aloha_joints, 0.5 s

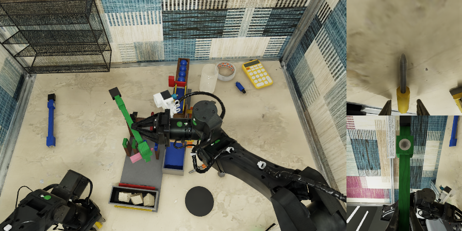R joints 32 94 53 42 -54 91, 301 41 267, 8 100 0, -1 1 -100, 14. L joints -26 62 25 -51 21 -72, 96 193 20, -14 -33 -93, 73 -67 13, 34. Camera 19 -46 827, 49 -2 -87, -5 -100 -1
[-0.451, 1.089, 0.432, -0.883, 0.358, -1.255, 0.37, 0.560, 1.636, 0.925, 0.734, -0.935, 1.584, 0.15]

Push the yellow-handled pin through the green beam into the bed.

[-0.458, 1.093, 0.431, -0.873, 0.358, -1.260, 0.00, 0.560, 1.636, 0.925, 0.734, -0.935, 1.584, 0.00]
